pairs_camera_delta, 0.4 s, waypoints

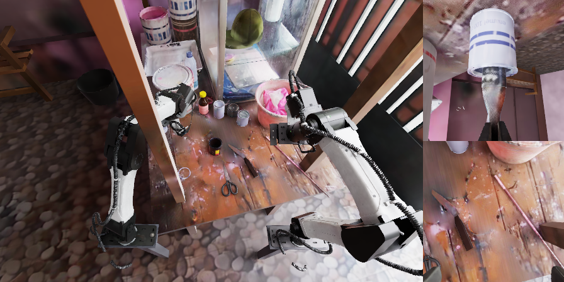R 256 -15 705, 3 10 99, 100 -1 -3, 93. L -229 -112 923, -59 2 81, -60 67 -44, 6. Camera 826, -1 -56 -83

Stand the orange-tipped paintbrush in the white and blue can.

R: rotation rx=+0.2 ry=-0.4 rz=+0.0 grip=+1 | L: grip=+23
